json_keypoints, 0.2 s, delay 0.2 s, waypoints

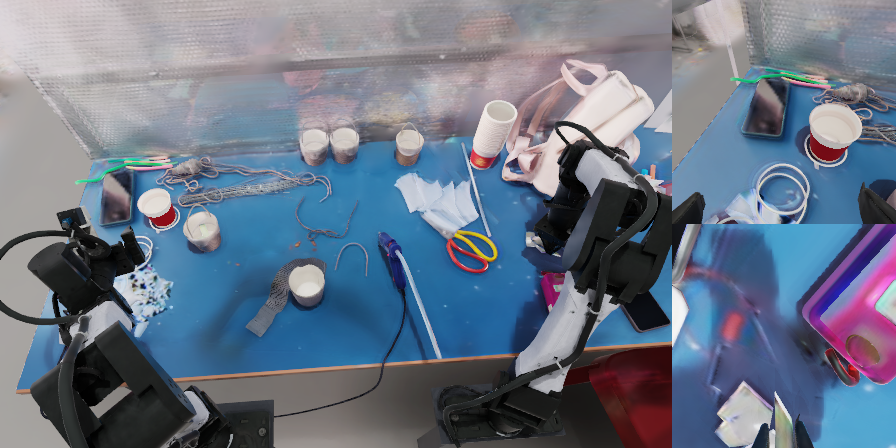R 314 -449 46, -18 -11 -98, -61 79 2, 12. L 339 461 153, 90 25 -37, 27 -96 1, 88. Camera -95 36 828, 54 -2 -84, -7 -100 -1
{"right": {"points": [335.8, -435.8, 163.2, 323.9, -462.1, 45.6, 304.0, -436.5, 46.3]}, "left": {"points": [231.7, 431.6, 197.7, 353.8, 409.3, 153.8, 324.7, 513.3, 153.0]}}

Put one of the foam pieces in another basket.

{"right": {"points": [337.8, -436.2, 167.2, 324.8, -460.9, 49.6, 307.1, -438.0, 50.3]}, "left": {"points": [231.9, 432.4, 199.0, 353.4, 408.3, 154.5, 325.9, 512.8, 154.1]}}
